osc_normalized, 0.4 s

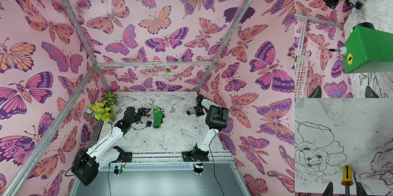R 366 -447 41, 0 -25 -97, 100 5 -2, 32. L 268 62 258, 53 -80 -29, -35 11 -93, 56. Camera -114 77 889, 65 0 -76, -1 -100 0

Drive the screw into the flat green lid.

[-0.002, -0.003, 0.001, 0.000, 0.000, 0.000, 0.32, 0.000, 0.000, 0.000, 0.000, 0.000, 0.000, -0.21]
